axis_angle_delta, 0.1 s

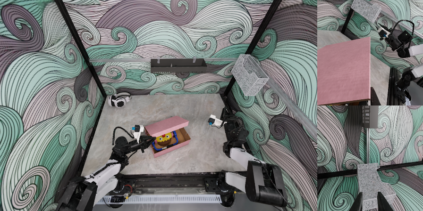R 358 -341 275, 97 -2 23, -23 2 97, 20. L 209 93 201, 37 -93 1, -80 -32 51, 2. Camera -128 62 890, 65 0 -76, -1 -100 -1

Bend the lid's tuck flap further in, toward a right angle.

right position: 0.0 0.0 0.0; rotation: 0.16 0.00 -0.99 0.1; gripper: 2.0
left position: 0.2 0.2 0.0; rotation: 0.38 -0.92 -0.05 10.3; gripper: 0.0
